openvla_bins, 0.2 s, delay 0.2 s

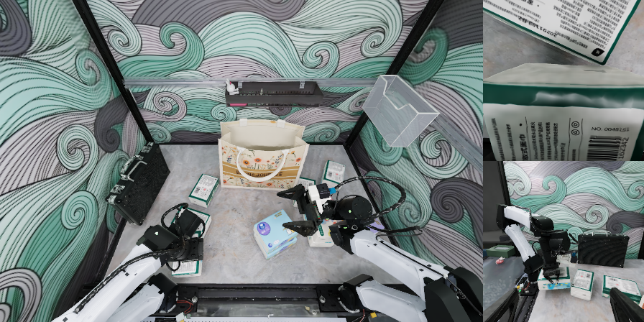R 122 138 547, -99 -5 -14, -6 -74 67, 94. L -187 323 674, 0 51 86, 100 -7 4, 81. Camera 802, 0 -65 -76

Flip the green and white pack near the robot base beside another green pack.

128 128 128 128 128 127 255 138 119 123 141 148 118 110
